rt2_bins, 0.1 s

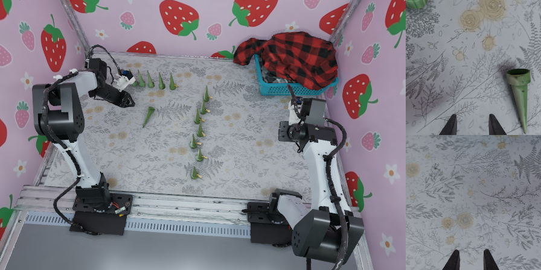R 259 -327 156, 56 0 -83, -1 -100 0, 22. L 410 286 56, 28 -42 -87, -48 -84 25, 30. Camera -186 -38 876, 49 1 -87, 6 -100 2

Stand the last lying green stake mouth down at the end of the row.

0 128 128 128 128 128 128 193 124 122 128 137 138 133 173
